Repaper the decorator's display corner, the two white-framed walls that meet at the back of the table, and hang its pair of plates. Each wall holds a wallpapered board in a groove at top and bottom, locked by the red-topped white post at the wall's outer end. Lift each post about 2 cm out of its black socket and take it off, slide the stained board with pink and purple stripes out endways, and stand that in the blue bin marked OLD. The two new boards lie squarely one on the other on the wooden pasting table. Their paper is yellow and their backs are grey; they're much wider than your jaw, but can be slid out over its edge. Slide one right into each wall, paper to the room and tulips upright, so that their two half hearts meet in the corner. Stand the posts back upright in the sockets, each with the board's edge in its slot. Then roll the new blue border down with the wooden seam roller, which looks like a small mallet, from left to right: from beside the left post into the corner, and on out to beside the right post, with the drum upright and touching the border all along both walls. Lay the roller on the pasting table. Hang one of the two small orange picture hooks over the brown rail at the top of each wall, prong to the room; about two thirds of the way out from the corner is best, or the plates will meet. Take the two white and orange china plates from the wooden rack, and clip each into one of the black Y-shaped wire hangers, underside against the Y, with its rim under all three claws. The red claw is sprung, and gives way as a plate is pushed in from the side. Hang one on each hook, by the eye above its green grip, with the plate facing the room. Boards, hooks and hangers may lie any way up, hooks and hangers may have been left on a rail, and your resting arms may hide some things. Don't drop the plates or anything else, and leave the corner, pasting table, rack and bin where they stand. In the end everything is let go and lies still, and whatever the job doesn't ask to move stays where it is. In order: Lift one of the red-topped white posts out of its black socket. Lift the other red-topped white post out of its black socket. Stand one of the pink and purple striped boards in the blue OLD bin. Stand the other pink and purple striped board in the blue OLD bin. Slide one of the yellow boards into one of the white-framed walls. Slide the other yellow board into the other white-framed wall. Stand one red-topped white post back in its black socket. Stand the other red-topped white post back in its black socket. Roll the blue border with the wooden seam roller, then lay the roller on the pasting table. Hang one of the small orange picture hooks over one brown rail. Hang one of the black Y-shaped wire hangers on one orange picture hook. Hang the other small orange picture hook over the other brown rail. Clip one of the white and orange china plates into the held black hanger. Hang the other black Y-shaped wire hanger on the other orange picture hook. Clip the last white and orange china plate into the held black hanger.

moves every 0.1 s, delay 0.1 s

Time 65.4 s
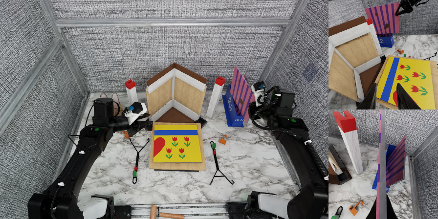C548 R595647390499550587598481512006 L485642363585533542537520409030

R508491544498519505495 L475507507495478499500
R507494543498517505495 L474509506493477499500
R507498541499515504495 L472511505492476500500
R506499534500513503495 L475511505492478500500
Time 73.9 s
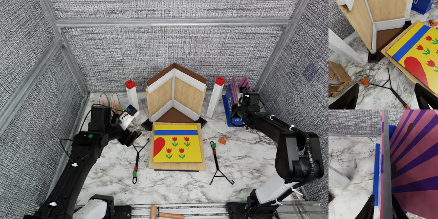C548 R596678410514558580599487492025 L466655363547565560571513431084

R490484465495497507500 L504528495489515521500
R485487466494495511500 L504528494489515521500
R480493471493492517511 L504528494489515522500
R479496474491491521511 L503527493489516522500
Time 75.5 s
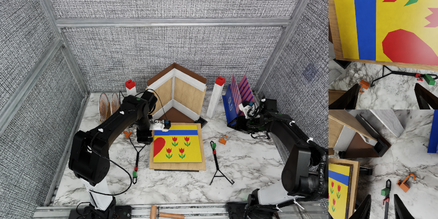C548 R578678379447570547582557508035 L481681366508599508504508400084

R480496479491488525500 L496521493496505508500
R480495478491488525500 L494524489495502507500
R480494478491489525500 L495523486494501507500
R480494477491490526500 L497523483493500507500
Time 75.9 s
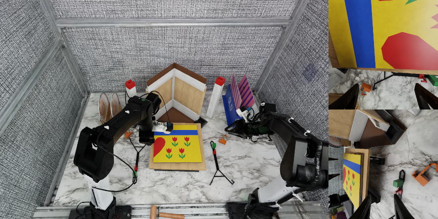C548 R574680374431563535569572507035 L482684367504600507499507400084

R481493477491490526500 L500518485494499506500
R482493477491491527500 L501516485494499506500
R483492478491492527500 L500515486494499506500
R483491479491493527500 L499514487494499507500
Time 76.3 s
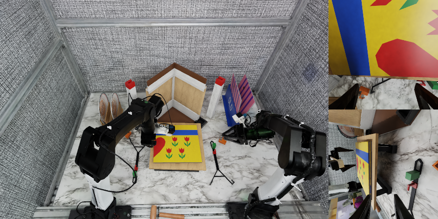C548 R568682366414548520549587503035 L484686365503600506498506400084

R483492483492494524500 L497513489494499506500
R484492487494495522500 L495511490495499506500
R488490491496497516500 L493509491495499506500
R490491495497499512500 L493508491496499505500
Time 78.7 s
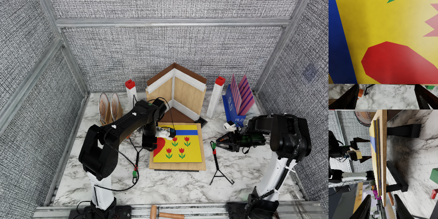C548 R560685360403524507524597498035 L483690362498600501499501400084

L501499501
L502499501
L503499502
L505499503
L506498504
L506497504
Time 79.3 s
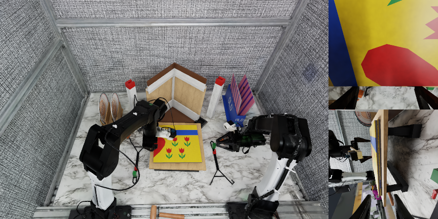C548 R560685360403524507524597498035 L484690362497600500498500400084

L505497503
L505497503
L504497503
L503498503
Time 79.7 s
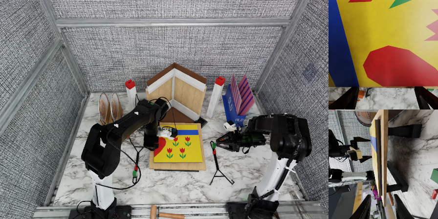C548 R560685360403524507524597498035 L485690363497600500498500400084

L502498503
L502498502
L502498502
L502498502
L502498502
L501499502
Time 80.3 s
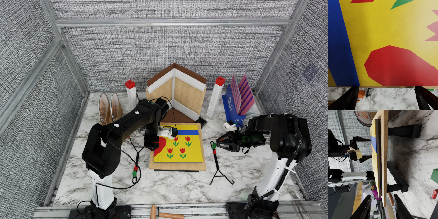C548 R560685360403524507524597498035 L485690363497600500498500400084

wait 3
L501500501
L502501501
L504501502
L505502503
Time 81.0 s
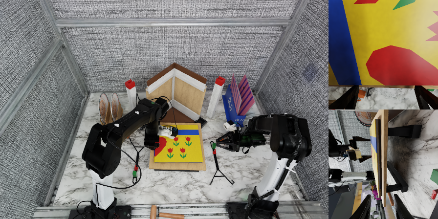C548 R560685360403524507524597499035 L486690363498600501499501400084

L507502503
L508503503500502500500
L509504502500505500500
L510505501499509500500
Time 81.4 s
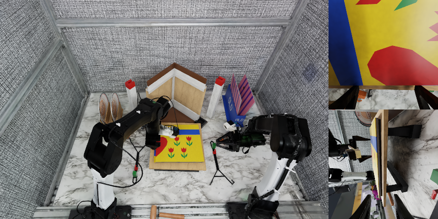C548 R560685360403524507524597499035 L487690364497600500498500400084

L511505500499512500500
L512505500499513500500
L514505501499512500500
L515505501499511500500
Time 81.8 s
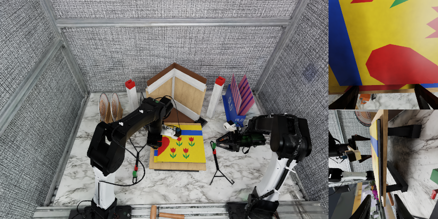C548 R560685360403525507525597499035 L490690365497600500490500400084

L516505502499510500500
L516505502499510500500
L516505503499510499500
L516505503499510499500
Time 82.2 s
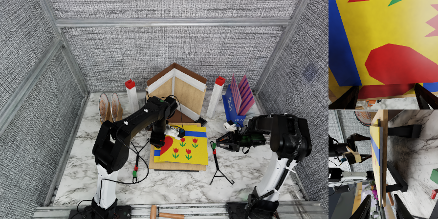C548 R560685360403525507525597499035 L494690366496600500482500402084

L516505503499509499500
L517505502499508499500
L514505502499506499500
L512505501500505499500
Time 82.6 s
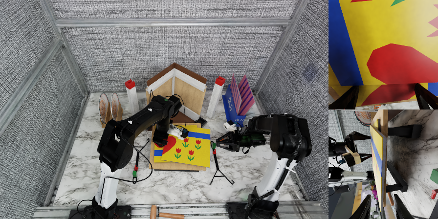C548 R560685360403525507525597499035 L498690367496600501476500403084

L508505500499503499500
L506505500
L505505499
L504505499
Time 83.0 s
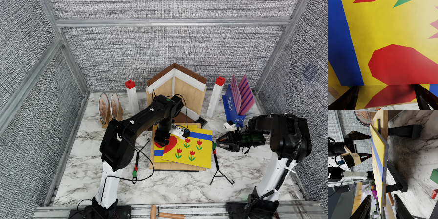C548 R560685360403525507525597499035 L500690367496600501475500403084

L499497495498501500500
L495488491497499501500
L495480494498499500500
L496474497500498498500
L496479498
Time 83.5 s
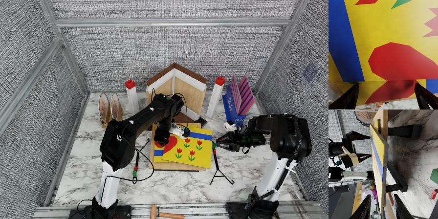C548 R560685360403525507525597499035 L499688367496600501474500403084

L495486496
L495490494
L496491495
L496491496
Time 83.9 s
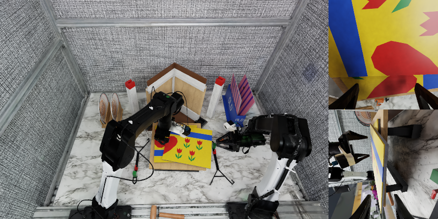C548 R560685360403525507525597499035 L500685367497600501475500403084

L497491496
L497491498
L498492499
L498495500
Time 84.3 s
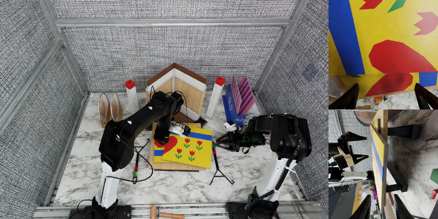C548 R560685360403525507525597499035 L499684366497600500475499403084

hold
hold
hold
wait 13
R498502504 L502500503502496494460
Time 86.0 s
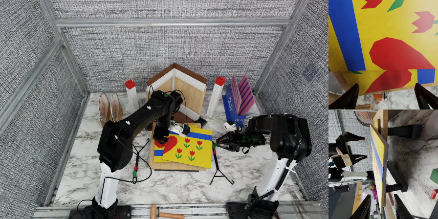C548 R560685360403525507525597498035 L499682366498600501476500403084

R495503507502501500500 L504498506505491487460
R488504509502500500500 L498491505507486482469
R483504511503500501500 L494479505510483479489
R480503508502499502500 L493471505511482478494
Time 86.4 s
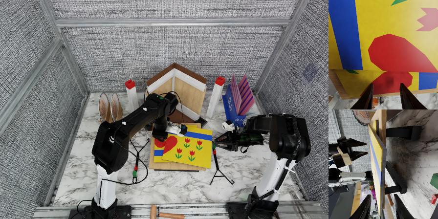C548 R558686361404526505526597499035 L497684366506600502485503401038

R481501507 L492471504511482478500
R485499506500500503500 L492475503510483479500
R488498504500501503500 L491479503508483479500
R492497504500501503500 L491479504508483480500
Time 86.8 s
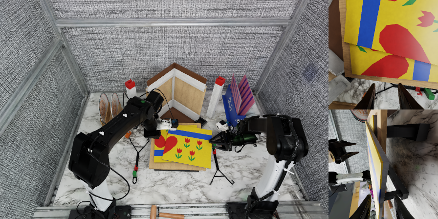C548 R552688361404527502527596500035 L490676365522596514505513401035

R494496502500501504500 L492477505509483479500
R496495502501501504500 L491476504510483479500
R498496501501501504500 L491475503510484479500
R498496501501501504489 L490475504510484479500
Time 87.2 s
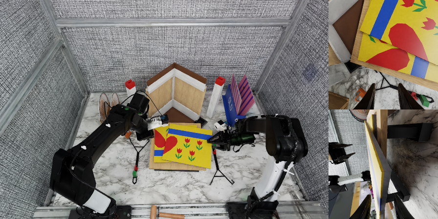C548 R550688362404527502527596499035 L484671364535590526526517405035

R499496501501501504489 L491474505510484479500
R499496501501501504493 L490475506510483480500
R499496501501501503500 L490475506510483480500
R499497501501501503490 L489474506510483480500
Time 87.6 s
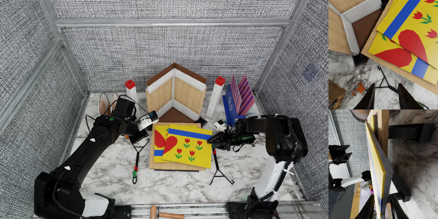C548 R550688362404527502526596499025 L478666363543581540546518413035

R499498501501501502490 L488474506510483480500
R500498501501501501494 L487473506510483480500
L487473506511483480500
R500499501500500500485 L485473506511483480500
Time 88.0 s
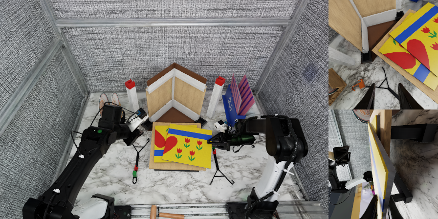C548 R550687362403524503524597499016 L472660363547570554564514425035

R500500501500500500485 L484473506511482481500
R501502500500499498491 L483470507512483481500
R502509499501498494493 L484468506513483481500
R502510499501498493494 L485470505511485483500
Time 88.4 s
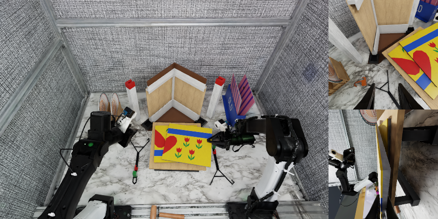C548 R549684362402518505518598498007 L465655362546557568579508440035

R502510499501498493494 L487474502510487485500
R502500499500499497494 L492482503507492491500
R501489499500499500494 L496490503505496495500
R502479498499500503494 L500493505504499498500
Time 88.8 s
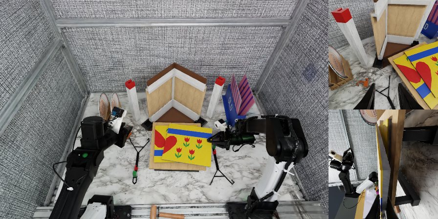C548 R549684363402518504518598498007 L461650361543547577587501451035

R503471496498500505494 L500493505504499499500
R503467497500501507494 L500494505504500499500
R503464499501502508495 L500493505504500499500
R508465503506504506495 L500493505504500499500
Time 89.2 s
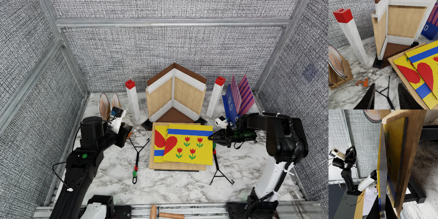C548 R549678362402518501519598500006 L460649361543547577587500451035

R513464508510507506495 L501494504504500500500
R519465510515510503495 L501495503503500500500
R522467510519511501495 L501498502
R523468509521511501495
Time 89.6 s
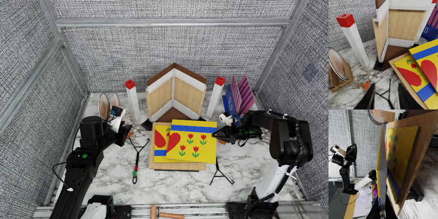C548 R554672363402521507522597513006 L460648362543544579587501451035

R522470508521511501495
R520473508522510502495
R519473507524509501495
R518472508524508501495
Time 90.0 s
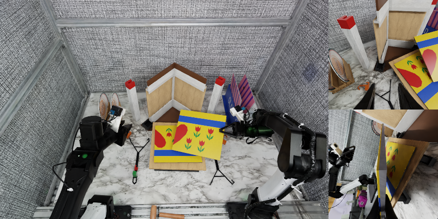C548 R560666365405525519530590532006 L460647362543544579587502451035

R519473507524507501495
R518474506525506501495
R518476505525505500495
R517476504526505499495
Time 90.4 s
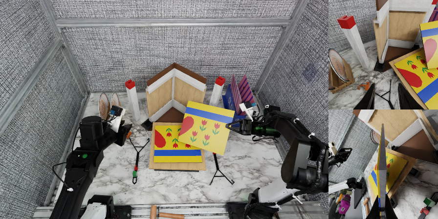C548 R567660367409525533540576552006 L460647362543544579587502451035

R518477504527505499495
R518479503528504498495
R518480503528504497495
R518481502528503497495
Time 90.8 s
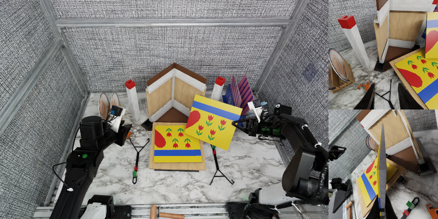C548 R574656368414524545550557565006 L460647362543544579588502452035

R518482501529503496495
R519484501530502496495
R518485500530501496495
R519489499531501495495
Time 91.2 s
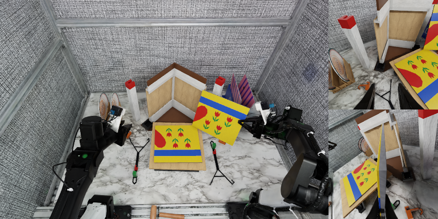C548 R580655369419521556559535573006 L460647362543544579588502452035

R519491497531501494495
R518494495530500495495
R517495494529499495495
R513498496523498499495
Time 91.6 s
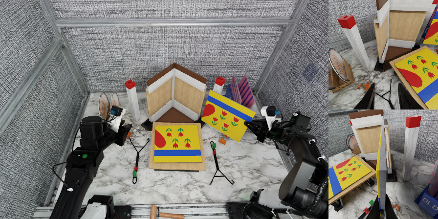C548 R588659370427517566568511573006 L460648362543544579588502452035

R508500497518498502495
R503496497513496504495
R496491500511495504495
R492486503510494504495
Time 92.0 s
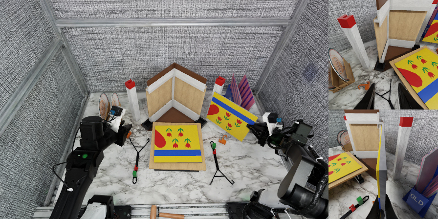C548 R593663370431513571571498570006 L460648362543544579588502452035

R489489501508493505495
R488492499505493506495
R489495497502493506495
R489500495499493507495
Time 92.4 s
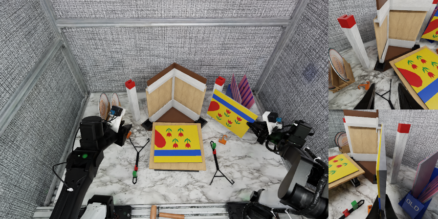C548 R592662372431509572572494569006 L460648362543544579588502452035

R489504495497493507495
R489506495497494507495
R490504494497494507495
R491502494498494506495
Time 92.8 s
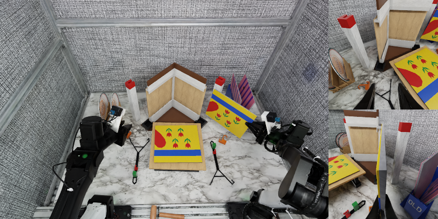C548 R591663373431509572572496570006 L460648362543544579588502452035

R493499494500494506495
R492499494500494506495
R492499494500494506495
R492499494500493505495
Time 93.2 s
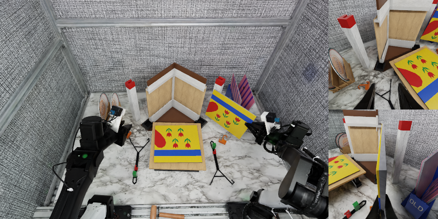C548 R591664373431509572572498569006 L460648362543544579588502452035

R493498494500493505495
R493496494501494504495
R494495495501495503495
R496495496501496502495
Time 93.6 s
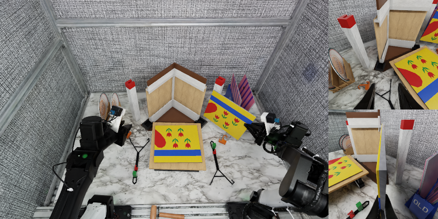C548 R590664372428507569570501572006 L460648362543544579588502452035

R498497498
hold
hold
R501499502
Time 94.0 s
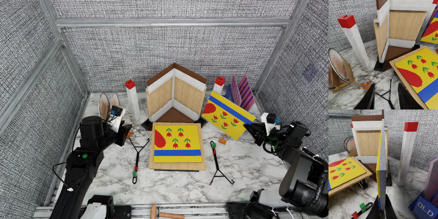C548 R589663371426506567567502574006 L460648362543544579588502452035

R502499502
R502499502
hold
hold
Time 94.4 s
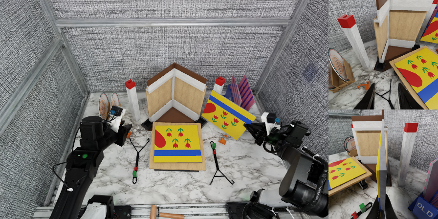C548 R589663371426506567567502574006 L460648362543544579588502452035

hold
hold
R501499503501502499495
R501498505503502498495
R500499507504502498495
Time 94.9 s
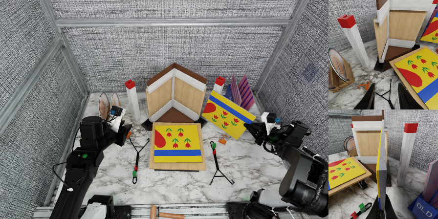C548 R589662371426505567567501574006 L460648362543544579588502452035

R498501509503502498495
R499504506
R498505506501503500495
R498506506500503500495
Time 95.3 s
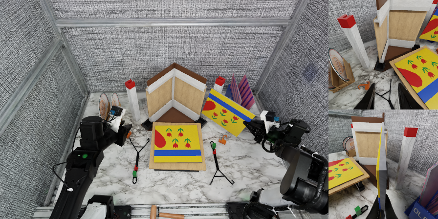C548 R589661373426504567567496574006 L460648362543544579588502452035

R497507506499503501495
R498506507499503501495
R498507506500503501495
R498508506499503501495
